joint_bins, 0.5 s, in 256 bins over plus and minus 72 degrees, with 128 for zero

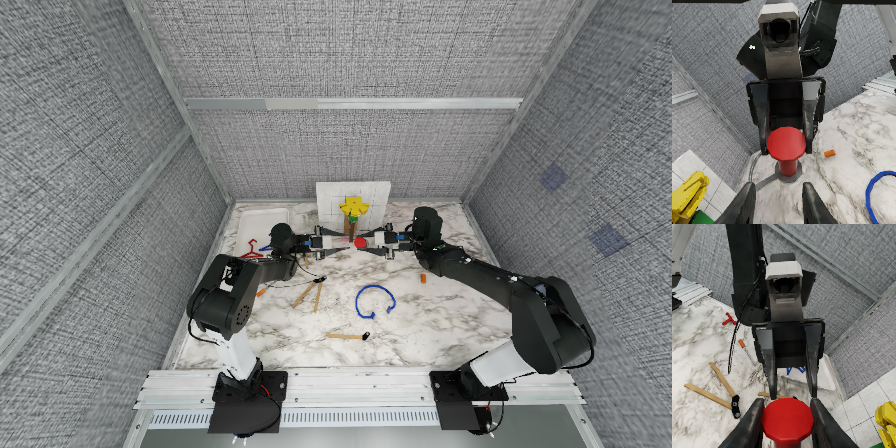R joints 22 94 57 22 -65 -43, 322 -7 257, 4 99 -11, 87 2 50, 33. L joints -17 107 50 73 73 18, 337 36 241, 0 -100 9, -83 -5 -55, 35. Camera -57 67 796, 64 0 -77, 0 -100 0

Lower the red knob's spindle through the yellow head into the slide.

128 128 127 130 128 129 0 128 128 128 127 128 129 99
